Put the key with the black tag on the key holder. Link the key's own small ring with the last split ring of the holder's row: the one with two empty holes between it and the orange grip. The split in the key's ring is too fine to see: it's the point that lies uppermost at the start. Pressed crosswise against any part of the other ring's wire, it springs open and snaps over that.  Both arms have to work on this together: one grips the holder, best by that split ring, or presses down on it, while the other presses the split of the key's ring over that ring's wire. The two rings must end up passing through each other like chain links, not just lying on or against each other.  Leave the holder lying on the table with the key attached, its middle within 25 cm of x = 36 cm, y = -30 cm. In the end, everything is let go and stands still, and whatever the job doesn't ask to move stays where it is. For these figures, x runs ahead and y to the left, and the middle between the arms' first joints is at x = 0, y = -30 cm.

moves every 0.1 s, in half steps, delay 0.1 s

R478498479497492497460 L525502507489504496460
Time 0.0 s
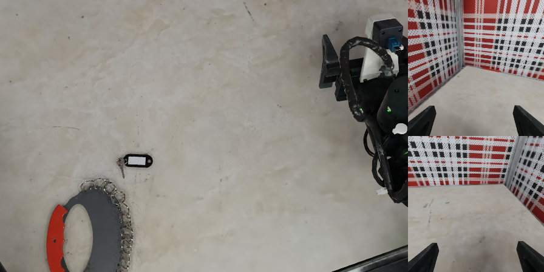C576 R559667335486523596599494516093 L403655273436501577577495564092

R456494457494484492460 L550506513476508490460
R458492458496484492460 L549502513478508490460
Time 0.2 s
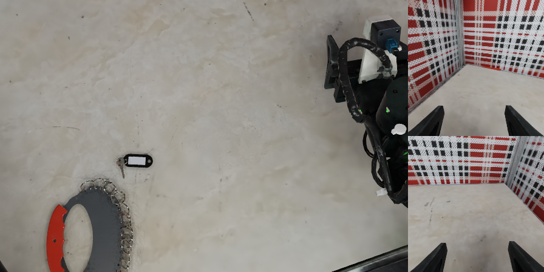C576 R555667332482526595598493520053 L406655274438505579579497562053

R459488454495484490467 L543512515474504489477
R460498450492486487477 L539532516464502487487
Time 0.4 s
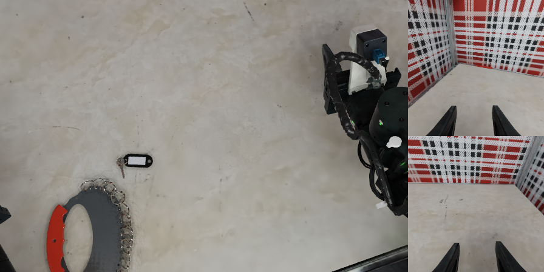C576 R551665329477525594596492526027 L410653275441508580580497559032

R451500440491482484493 L547530517460504486500
R448502437490480482500 L552518516464506487500
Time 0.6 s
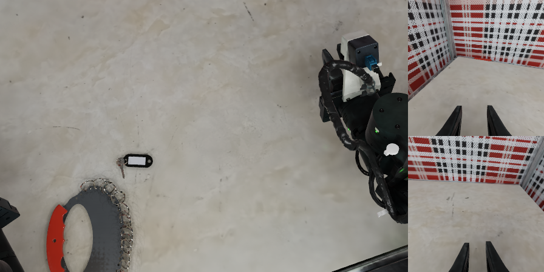C576 R545664324471527592594491533021 L415655277444517581582500557031

R452508437488480479500 L549518513462504487500
R454510437488482479500 L547528510460504488500
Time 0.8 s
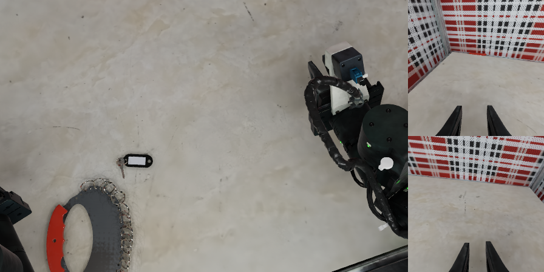C576 R540663318465530589591488540021 L420655278447524581584501555031

R453506439488480479500 L546526508460504488500
R450502442490480480500 L545522505462502487500
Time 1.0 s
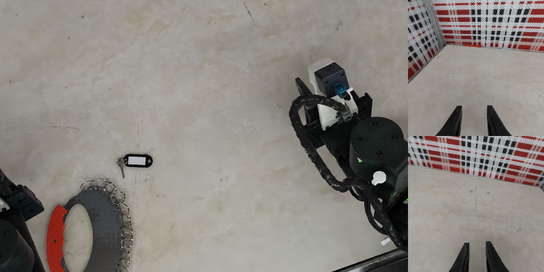C576 R536665312460535585587485547021 L424657280450534580585504552031

R448492448491482482500 L545518503464502487500
R444486449493480483500 L545518503464504487500
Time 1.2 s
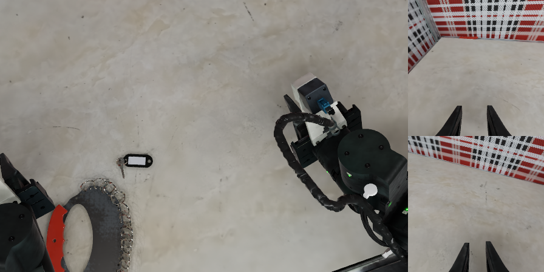C576 R531665307456540580582483554021 L428657281453542578587505550030

R445486447491480482500 L545522503462504489500
R450486451493482485500 L542520502463504489500
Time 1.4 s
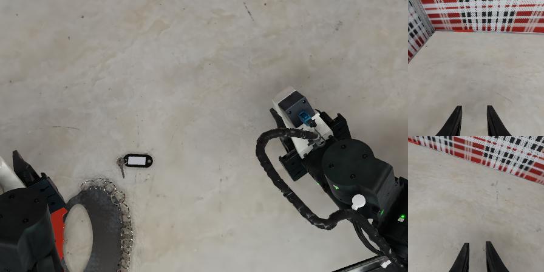C576 R526665302451544576577480561021 L432658282455549575587507548030

R450488451493480485500 L545520503462506487500
R448488448490480486500 L548520502463508485500
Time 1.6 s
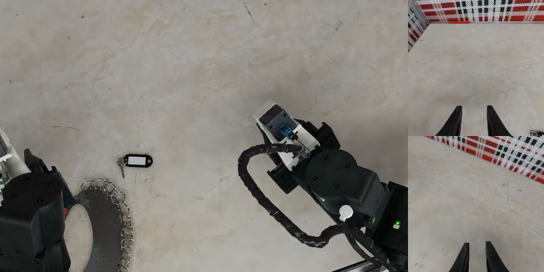C576 R521665297448547571571478567021 L436660283458557571588508546030

R453488454491482488500 L546518501465506486500
R448492450490478486500 L549520500463508485500
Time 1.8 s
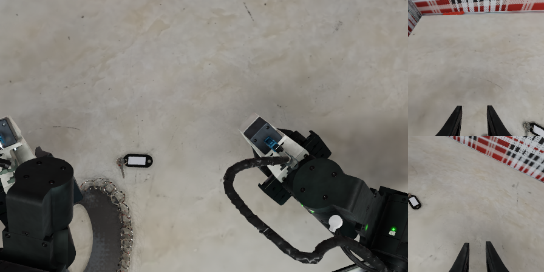C576 R516664292445550566565477572021 L439661284462564567590509543030

R446498447489476483500 L549522498461508484500
R451496453490478486500 L541518497465508486500
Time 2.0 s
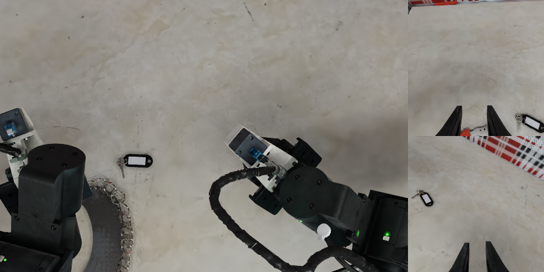C576 R513665288443555562560476577021 L443662285465570562591509540030

R448494448488474487500 L544518496463510485500
R444496442488470485500 L548520496458510485500
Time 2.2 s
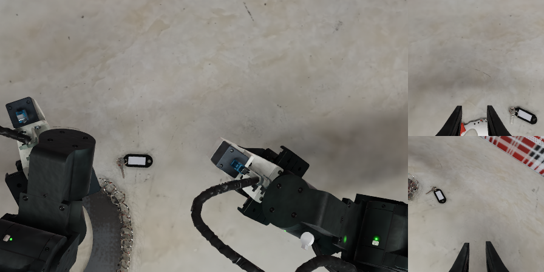C576 R509665284441558556554476581021 L446663286469576557592509538030

R451496451489474488500 L542516496464508487500
R448498448488470485500 L545520492461510484500
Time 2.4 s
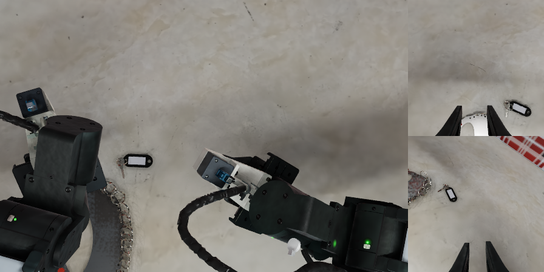C576 R504665279439562550546477585021 L450664288473582551593509534030

R446500443487466483500 L543522487457512485500
R456496457490474486500 L534516488464508487500
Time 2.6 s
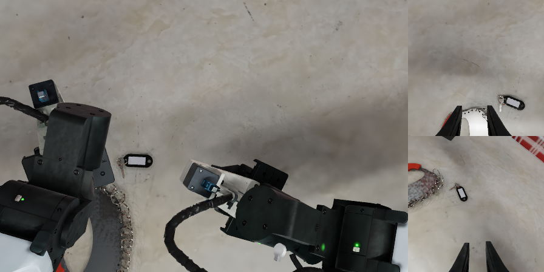C576 R501666276439566544540478589021 L453666288478587545595508531030

R454498450490468486500 L534518488462510487500
R455502448489466483500 L538520483457512485500
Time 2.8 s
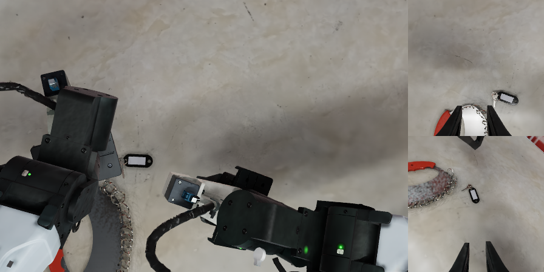C576 R498666273438569538533479592021 L455667288481590539595507529030

R446504441486458480500 L542524489451514483500
R443504438486454480500 L543526487447516481500
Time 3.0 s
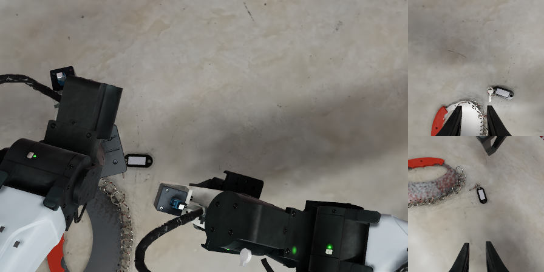C576 R493667269439573531524480595021 L459668290486594531596506526030

R451506440485452478500 L537528479443518480500
R455510440485452478500 L531526473443518480500
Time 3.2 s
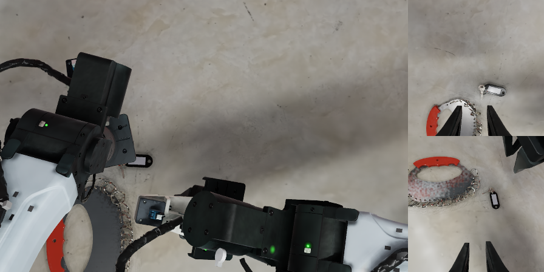C576 R489667266440577522513483598021 L463671291492598520598504521030

R463514443483450475500 L525524471441518481500
R470514447483452477500 L521522465443516482500
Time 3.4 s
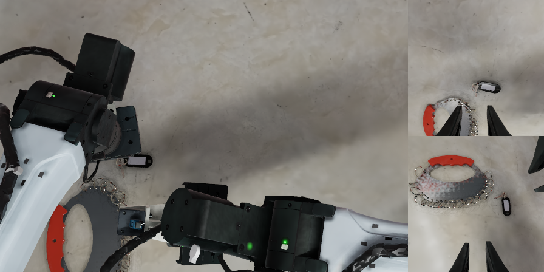C576 R485669262442581512501486599021 L465673293497599510598501517030

R483510458487462483500 L514516465454514486500
R489508464487464483500 L509514456454512486500
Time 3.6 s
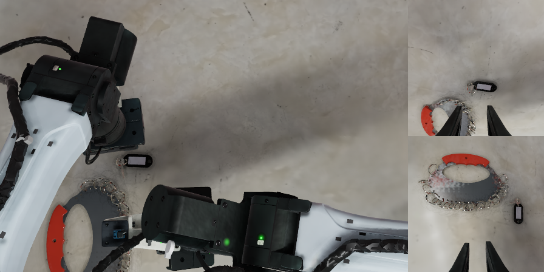C576 R482670259445584504491489599021 L467675293501600501599499514030

R492508468489466483500 L506510458456512487500
R487508472488468485500 L505508468458512487500
